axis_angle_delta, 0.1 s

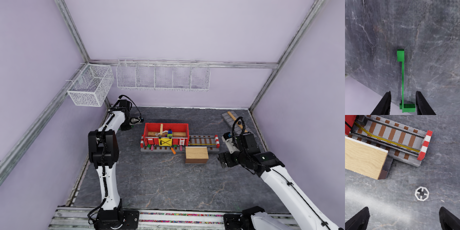R 268 -222 169, 47 18 -87, 35 -94 0, 89. L 509 371 64, 32 22 -92, -88 -28 -37, 32. Camera -51 50 859, 64 1 -77, 3 -100 1

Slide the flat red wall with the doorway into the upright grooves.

right position: 0.0 0.0 0.0; rotation: -0.20 0.98 0.00 0.1; gripper: 9.0
left position: 0.6 0.3 -0.8; rotation: -0.11 -0.86 -0.51 0.9; gripper: 2.1
